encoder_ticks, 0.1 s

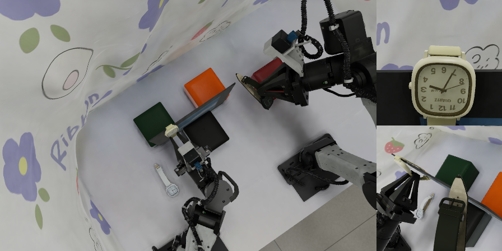R joints -10 72 85 -81 -53 -22, 248 -137 321, 37 75 -56, 52 -66 -54, 13. L joints -54 63 18 41 -57 -2, 279 83 212, 100 5 -3, 5 -100 -2, 15. Camera 210 83 977, 9 -6 -99, -56 -83 0
1936,2862,3017,1125,1444,1800,13,1429,2765,2258,2519,1398,2031,15

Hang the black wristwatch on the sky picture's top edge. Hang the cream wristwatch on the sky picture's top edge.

1936,2862,3017,1125,1444,1800,9,1430,2765,2258,2519,1399,2024,13
